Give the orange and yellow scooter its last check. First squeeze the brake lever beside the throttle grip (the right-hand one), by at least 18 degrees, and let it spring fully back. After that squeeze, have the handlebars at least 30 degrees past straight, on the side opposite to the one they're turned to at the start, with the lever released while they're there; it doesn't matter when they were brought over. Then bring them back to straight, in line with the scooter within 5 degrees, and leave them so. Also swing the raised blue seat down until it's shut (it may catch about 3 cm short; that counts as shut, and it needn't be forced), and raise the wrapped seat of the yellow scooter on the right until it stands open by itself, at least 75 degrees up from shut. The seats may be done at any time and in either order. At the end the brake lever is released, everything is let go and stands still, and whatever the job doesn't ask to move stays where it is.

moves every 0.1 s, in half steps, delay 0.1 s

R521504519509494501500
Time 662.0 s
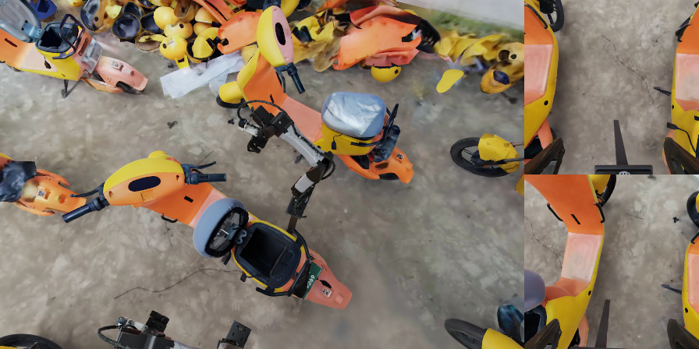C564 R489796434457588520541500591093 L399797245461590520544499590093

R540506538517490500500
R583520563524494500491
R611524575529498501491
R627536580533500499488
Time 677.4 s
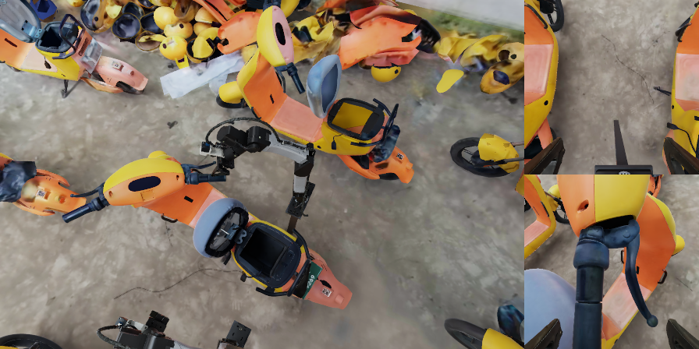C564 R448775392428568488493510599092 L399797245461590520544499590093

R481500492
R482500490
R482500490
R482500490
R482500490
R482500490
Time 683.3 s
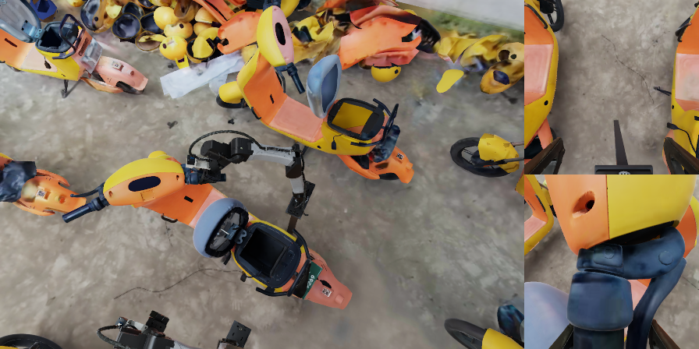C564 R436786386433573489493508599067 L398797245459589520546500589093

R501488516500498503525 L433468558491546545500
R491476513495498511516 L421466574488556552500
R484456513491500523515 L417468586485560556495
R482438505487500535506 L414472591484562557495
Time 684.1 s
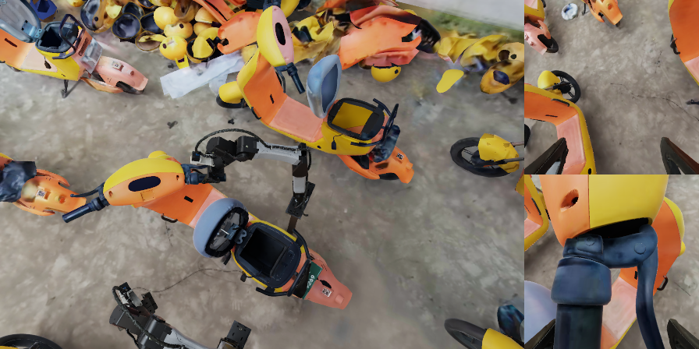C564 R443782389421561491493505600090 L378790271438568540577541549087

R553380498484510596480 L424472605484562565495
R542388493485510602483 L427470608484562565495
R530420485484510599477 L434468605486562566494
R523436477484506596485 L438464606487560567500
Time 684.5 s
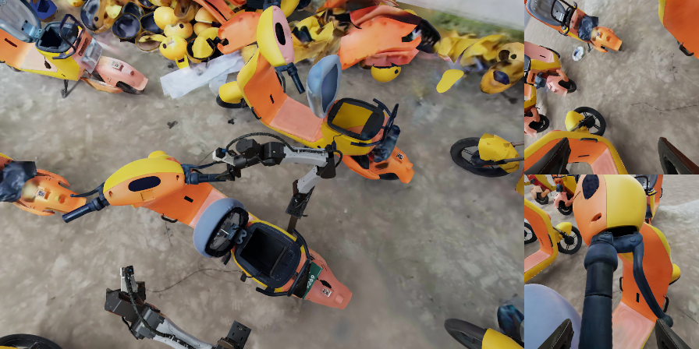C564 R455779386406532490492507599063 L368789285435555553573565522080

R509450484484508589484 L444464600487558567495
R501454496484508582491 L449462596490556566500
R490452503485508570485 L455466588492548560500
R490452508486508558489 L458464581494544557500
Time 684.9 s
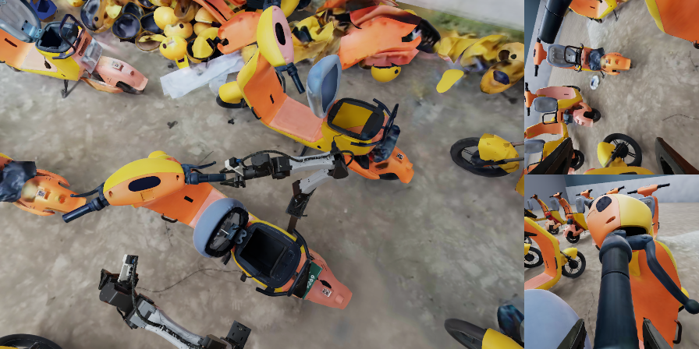C564 R455787384401511491491507599043 L360790297437544564558582501077

R495456494487498542482 L463466574497534547495
R498472479488488528487 L465466571500528539495
R501470484491476516493 L471474558502520528500
R502466487493462510493 L478482548503516520500
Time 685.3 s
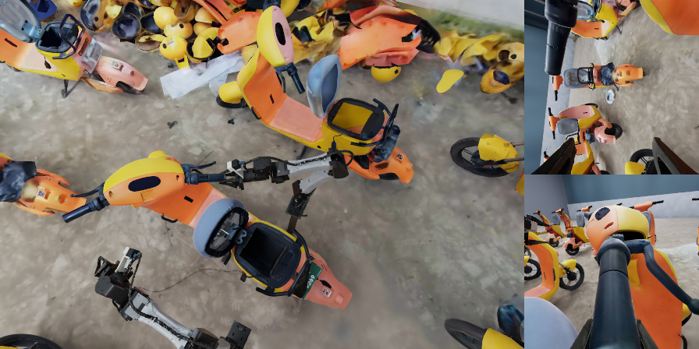C564 R454787384401505490490507599036 L355790305439537570545589492072

R501464508496450502493 L488484531504510512500
R500460532498444496490 L494480523505508511500
R491458555499444492490 L499478516506508509500
R485460570498444486490 L500478514506506509500
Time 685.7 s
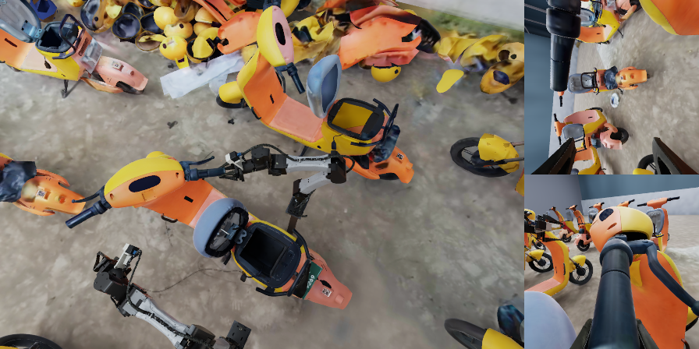C564 R453783392403509476476507597036 L354790307439536571543590491072

R474454579496448488490 L500480514504506508500
R469448583495454489490 L498482513504506508500
R461452573494462491490 L499484512504506505500
R458452566495470494490 L499484512504506505500
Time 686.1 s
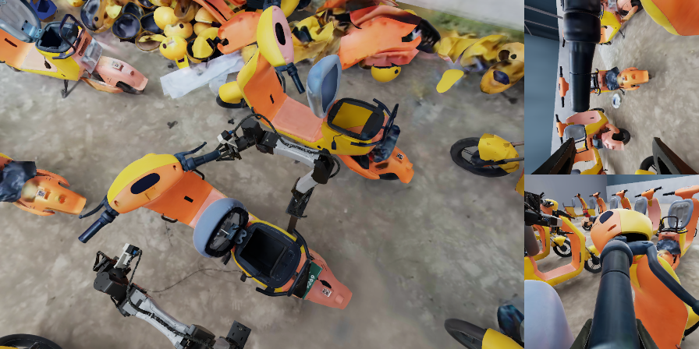C564 R448774409413518454455508589036 L354789307439535572542590491072

R462456554497480500490 L499484512504506505500
R462458547498488503490 L499484512504506505500
R474468530498494506490 L499484512504504505500
R479474522500498507490 L499486512504504505500
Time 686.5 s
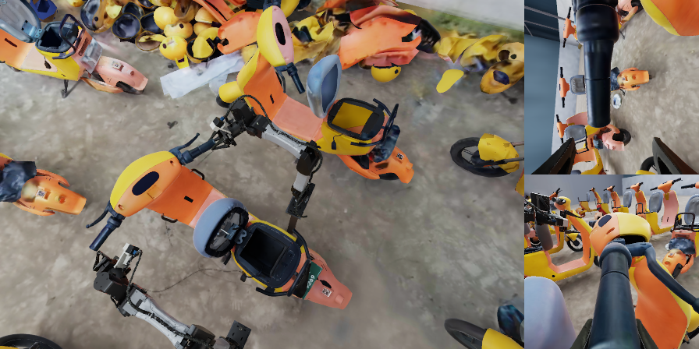C564 R445771414417520448449510585036 L354789307440535572542591491072

R484478516499502509490 L499488512504504505500
R484480516499502509490 L500492510
R484480516499502509490 L499492509
R485480514499502509490 L499494509
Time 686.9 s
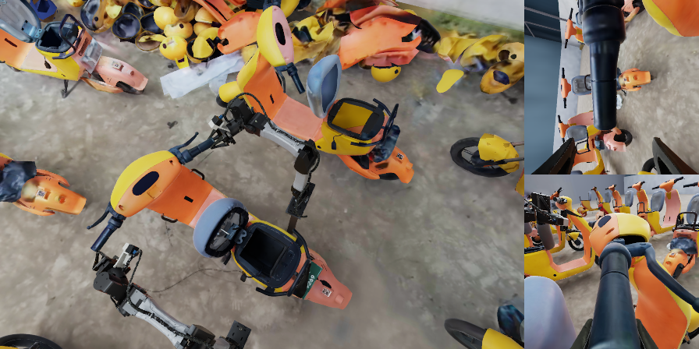C564 R445771415417520448449510585035 L354788308439534572541591492072

R485480514499502509490 L499494509
R485480514499502509490 L499496509
R484480516499502509490 L499496509
R485480514499502509490 L499496509
R485480514499502509490 L499496509
R485480514499502509490 L499496509
R485480514499502509490 L500496507
R484480516499502509490 L501498506
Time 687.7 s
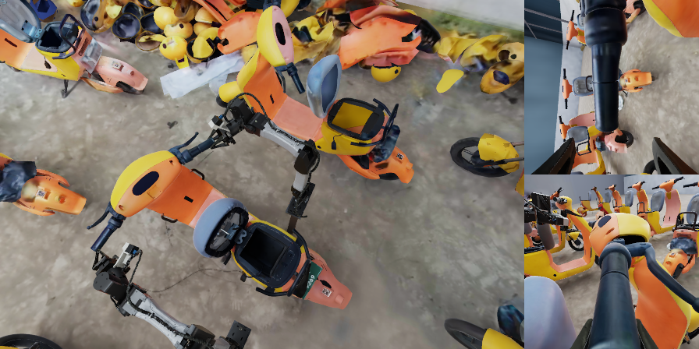C564 R445771415417520448449510585035 L353788308440533573540591492072

R484480513499502509490 L499496504
R485480514499502509490 L499496504
R484480516499502509490 L500496503
R484480516499502509490 L500498503
R484480516499502509490 L500496503
R485480514499502509490 L500496503
R484480516499502509490 L500498503
R484480516499502509490 L500498503
R485480514499502509490 L500498503
R485480514499502509490 L500498503
R485480514499502509490
R490484508499504509514 L483498517
R494488501498506510510 L464500534499504502500
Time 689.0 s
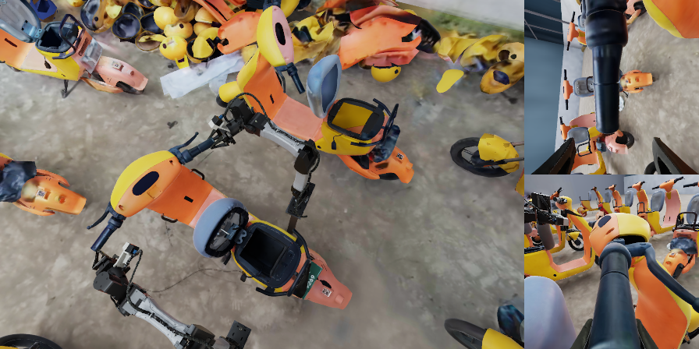C564 R445771415417520448449511585037 L353787309440532573539592492072

R507500497500500507522 L455510547497504500490
R525510493502494504514 L459526547497502498490
R550506506510488507514 L472534539496502495483
R573514515515484506506 L477528533496500495488
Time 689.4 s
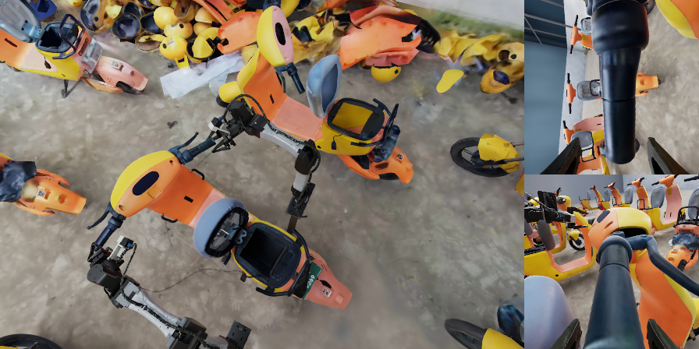C564 R447776414419523446448513584063 L346789318442531575537592491054

R578536494517472507512 L482516522498498496482
R575552460516462509510 L485510514497498498488
R557570415516450509513 L486502502500494497483
R543584391517446507508 L482498495501490498489
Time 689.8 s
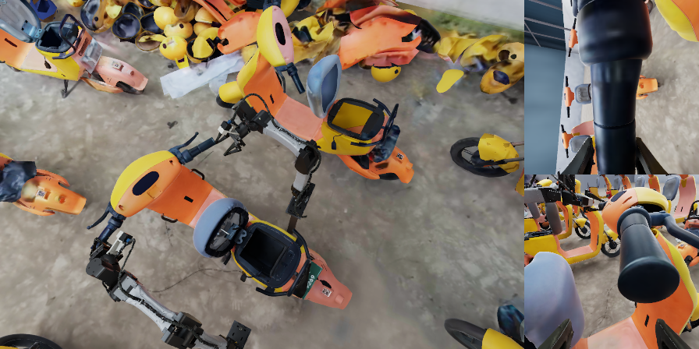C564 R457782411426528439438506578077 L344790321443531576538592491036

R534580368521446508512 L491496481506478499493
R531570363524448512508 L497498469510468497493
R527554375522458513508 L527516451512452486493
R525538388521466515500 L556534434513440478490
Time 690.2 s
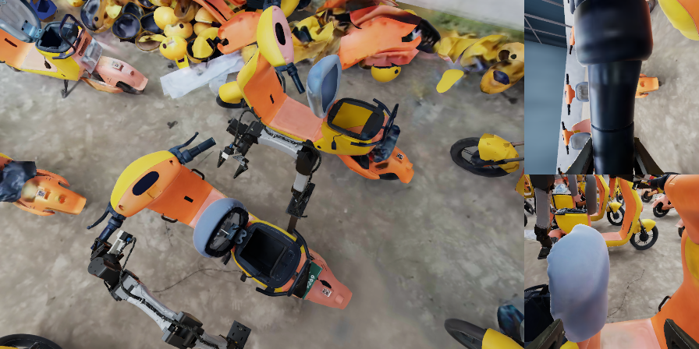C564 R464796385451536421415502553090 L346791320436528571538593497036

R514530414516476516500 L594552422514432466490
R501528432511484512500 L615562420513426460504
R494522457505492511500 L631564425514422459500
R492516470501498508500 L640568430513422458490
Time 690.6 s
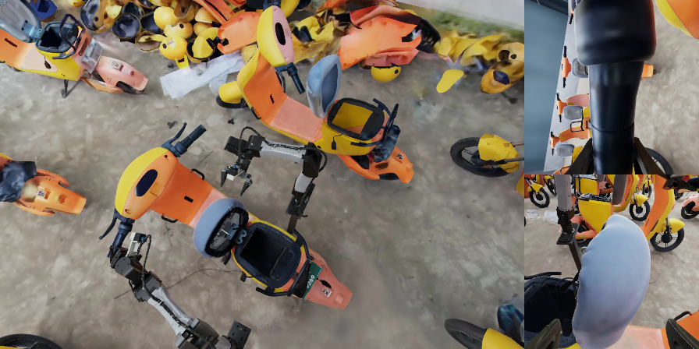C564 R467802373460540418410498542091 L362798314423533555546588512036

R489502488499502509500 L645564443513426460490
R488494496499504509500 L650560454512430462504
R488490504499504509500 L644550469511438466500
R489490505497504508500 L637542482511448471490
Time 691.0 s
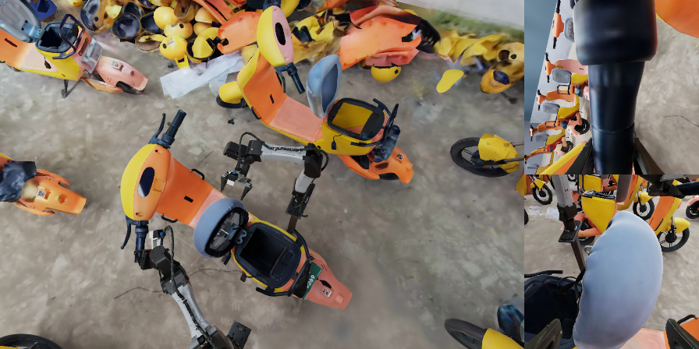C564 R467803371460541418409497542091 L386804313415541532551579534036

R490490503497502508500 L617530494509460477490
R490490503497502508500 L601520502507468480504
R490490503497502508500 L579512506504478483500
R490490503497502508500 L565506512504488488490
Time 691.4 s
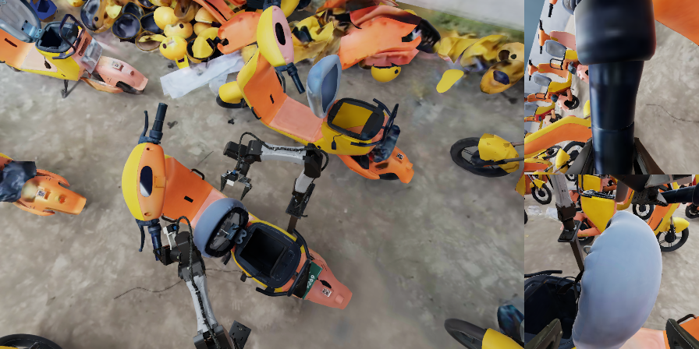C564 R467803371460541418409497542091 L397805316413546521550574545036

R490490503497502508500 L546504508501494491490
R493492503498502506500 L534502504500500493504
R496494502497502505500 L528502502500502493500
R499494502 L524502500499504494490
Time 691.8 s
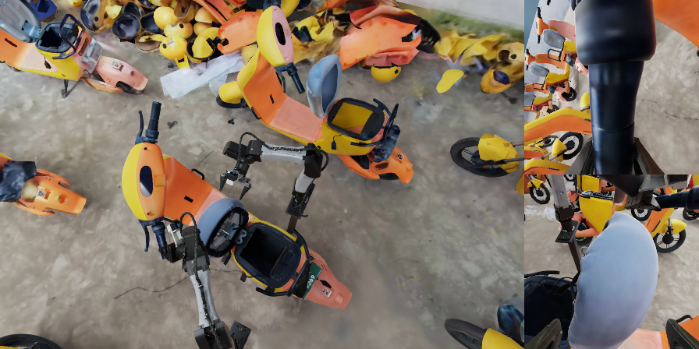C564 R466803371459540418410495543091 L400805317414547518549573547036

R500496500 L524502500499504494490
R500496500 L524502500501504496504
R500496500 L524502500501504496500
R503496500 L524502500501504496490
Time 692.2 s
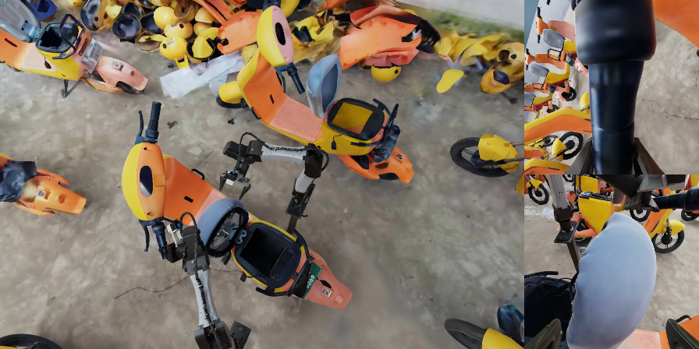C564 R465803371458540418410495543091 L400805317414547518549573547036

R503496500 L524502500501504496490
R503496500 L524502500501504496504
R502496501 L524502500501504496500
R502496501 L524502500501504496490
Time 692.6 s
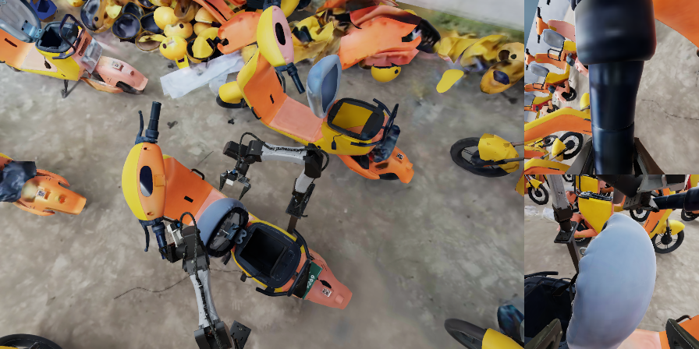C564 R466803371458540418410495543091 L400805317414547518549573547036

R503496500 L524502500501504496490
R503496500 L524502500501504496504
R501496498 L524502500501504496500
R501496498 L524502500501504496490
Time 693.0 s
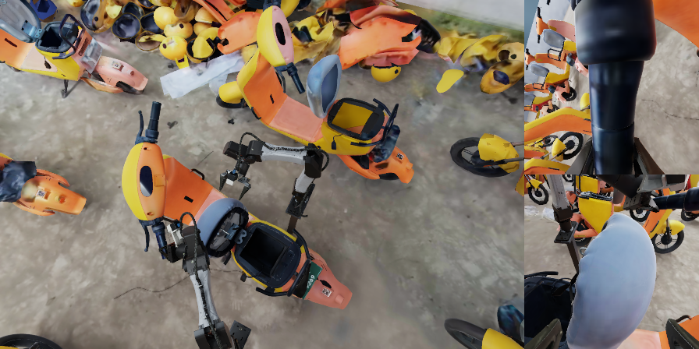C564 R466802371458540418410494543091 L400805317414547518549573547036

R501496498 L524502500501504496490
L524502500501504496504
L524502500501504496500
L524502500501504496490
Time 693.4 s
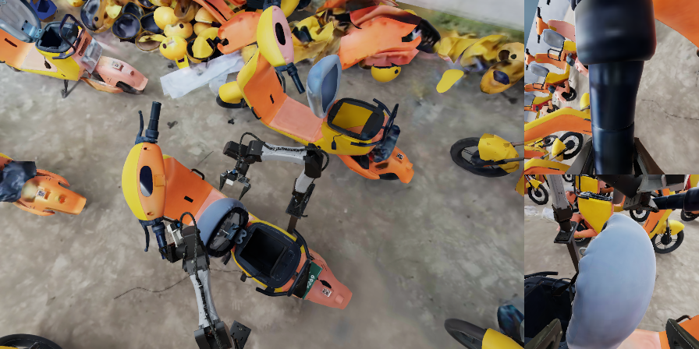C564 R465802371458540418410494543091 L400805317414547518549573547036

L524502500501504496490
L524502500501504496504
L524502500501504496500
L524502500501504496490
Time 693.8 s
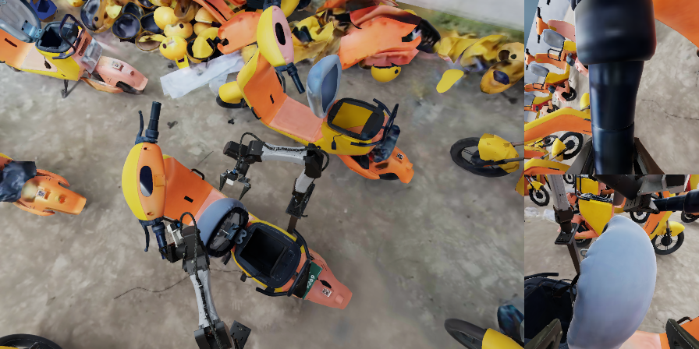C564 R466802371458538418410495543091 L400805317414547518549573547036

L524502500501504496490
L524502500501504496504
R490510490502502501500 L507490517499526502500
R478520479500506503500 L490478532497546508490
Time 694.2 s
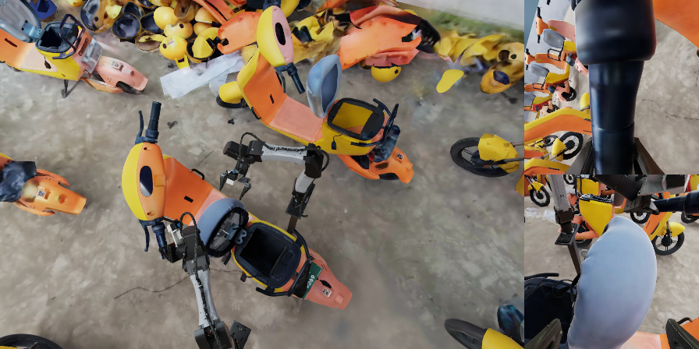C564 R466803370458538417410495543091 L400805317414547520550573546036

R473522469 L455476522494562513490
R468518463503504502500 L426474514489572519504
R466510469505504503500 L395470510486576524500
R468508473505504503500 L382470508482576529490
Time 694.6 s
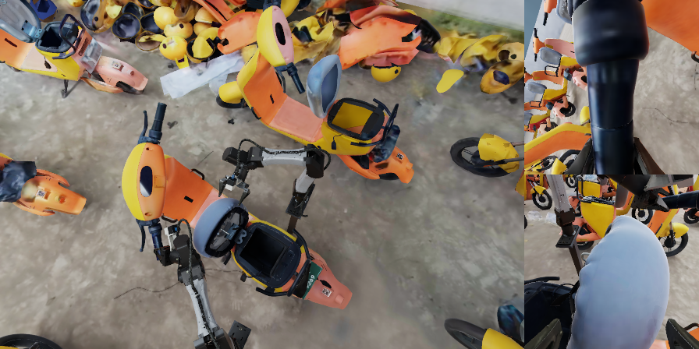C564 R464805364459536416409495542091 L391805315418545535556575535036

R479512478503502500500 L376468513481570531490
R486514478501498496500 L376468516481566533490
R490512483500498497500 L383466520483556532490
R495512482498496496500 L387466521485548528504
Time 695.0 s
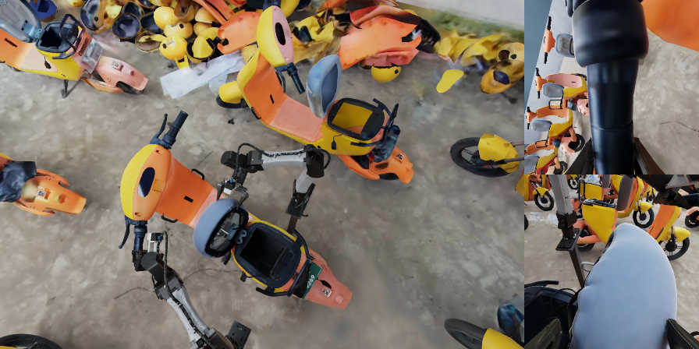C564 R463804361460535415409495541091 L371800313426540554555582515036

R506512477503494500500 L410472520488536524500
R515512472507494505500 L429476518492526521490
R531514463515494510500 L451482514496518517490
R545516456520494517500 L458486512497510515504
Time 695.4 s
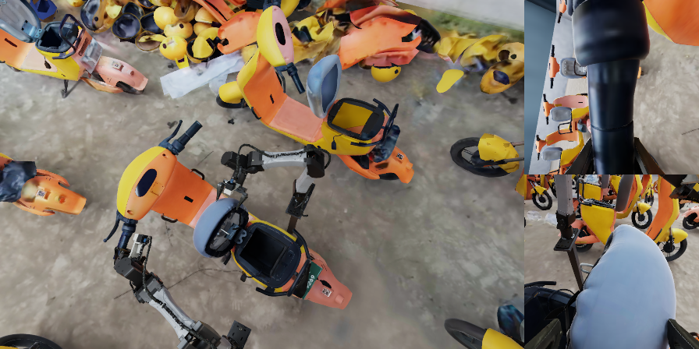C564 R463805360456537418411487543092 L359797315433537564551586503036

R569518443524490522500 L468490507498504513500
R589520433527486524500 L473490503499500512490
R601528426532482527500 L482494502500498510514
R603536430535484527500 L486496500501496508512
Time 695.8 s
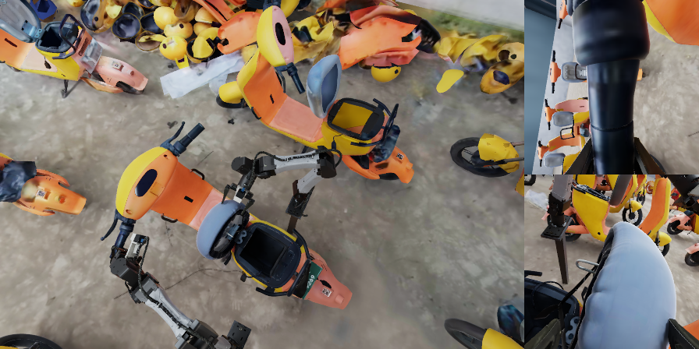C564 R472804354450539423414468540092 L358796315433537565550587502038

R599550435540486530500 L499498494500494507526
R595558442542490534500 L515500486499494502517
R590564448542492537500 L531498466498494499526
R584568454542494537500 L547484450498494499517
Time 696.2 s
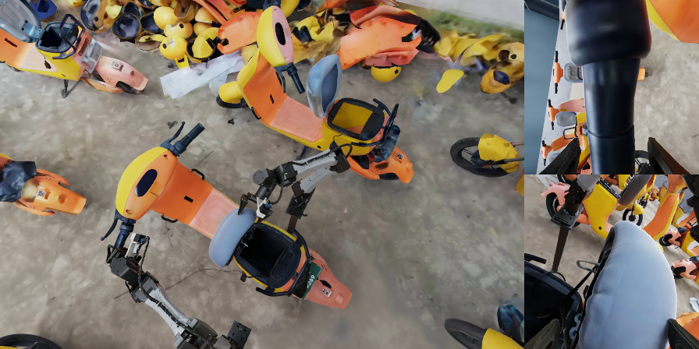C564 R492809342447541426423441524092 L359800315433538564550587501076

R572568460541498539500 L565458431500494503522
R562564468539502542500 L575440421502494504514
R554564472534504546500 L575444418500494503507
R551564472531506546500 L570456422
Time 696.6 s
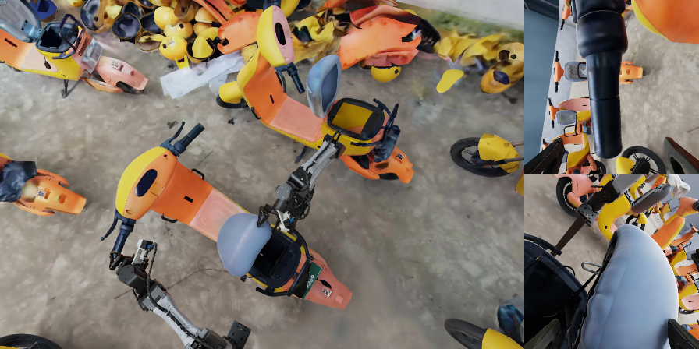C564 R507817335446541426433426508092 L369791307432534565547588503093

R546564476529506545500 L558476435498496499500
R540564482528508544500 L545492446497496498500
R529560491525510542500 L526506460495496497500
R523556492520512541500 L512510472496496495500
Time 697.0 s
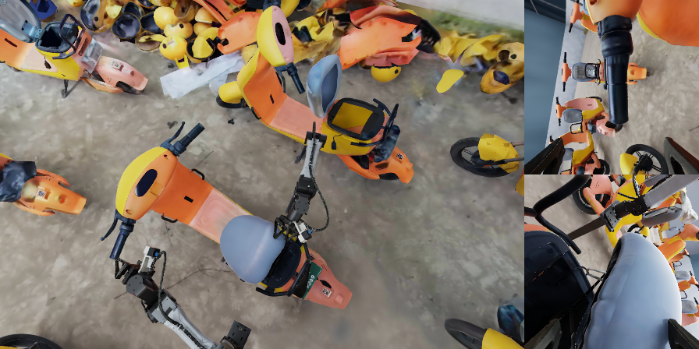C564 R522830329448542426447416489092 L376785301431532565545589504093

R515550496518512537500 L506514477496496495500
R511544498514512536500 L507512480496496495500
R508536499511510532500 L507512480498496496500
R505528496507508532500 L505510482
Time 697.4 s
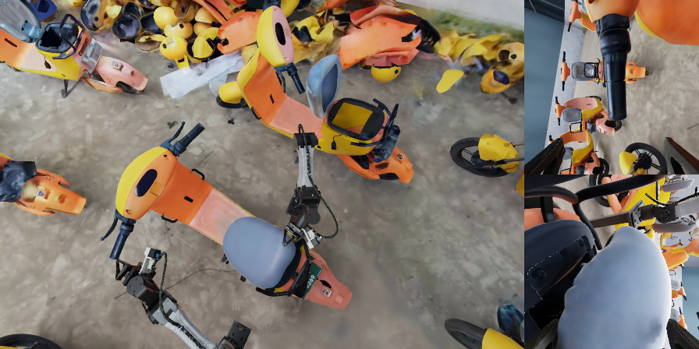C564 R530847328447549430460414470092 L376786300431533565546589504093

R496516502505510528500 L505508482
R493518507506510523500 L505506482
R491516520508510516500 L505506482
R489516534512512511500 L505506482
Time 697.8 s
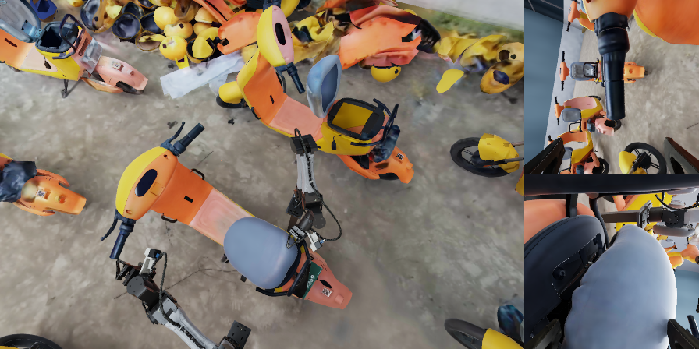C564 R531849328443546431466411469092 L376787300431533565546588504093

R494516550519512504500 L505506482
R498514562523512502500 L505506482
R507506571528508498500 L504502483
R511494571532506496500 L502498487
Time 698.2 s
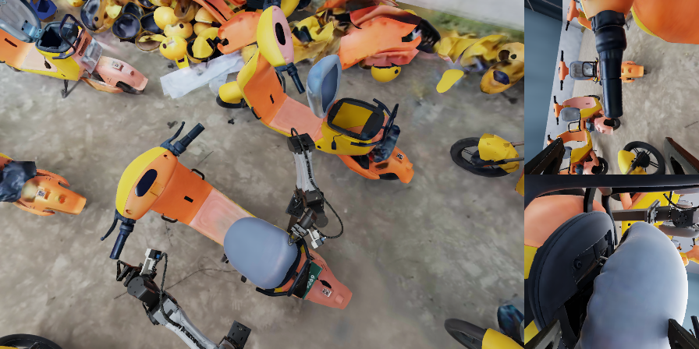C564 R534851334446553435463415462092 L377787299431534564547588503093

R517468566531498490500 L500498493
R524450560532490486500 L501502496
R515436552524488483500 L500504497
R507430546519490484500 L500502497
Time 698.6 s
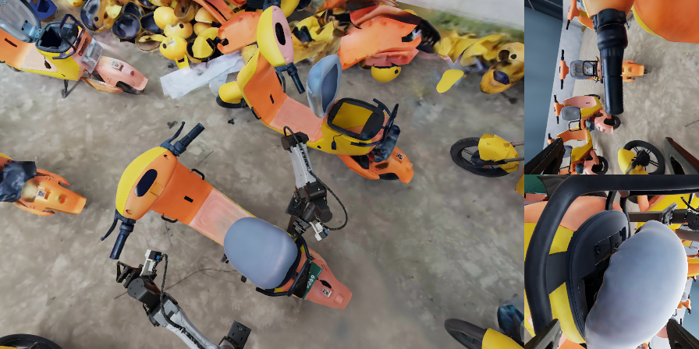C564 R540842342457565437457424451092 L377787298431534564547588504093

R496444537514494490500
R489454526511498495500 L500502497
R489476516510498502500
R490486510508500506500
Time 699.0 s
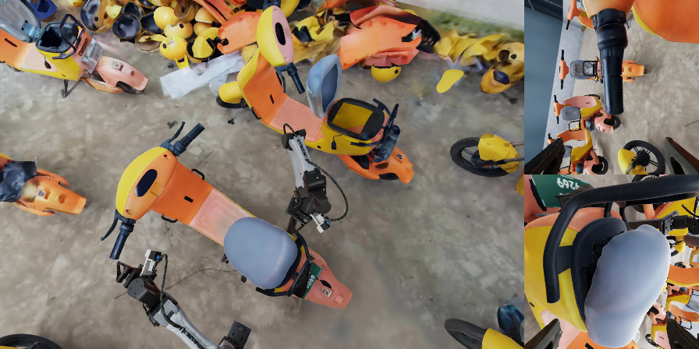C564 R540836345463570439452429448092 L377787298431534564547588504093

R492488504504500508500 L500502497
R490484500501500508500
R490482498500502507500
R491482496500502507500
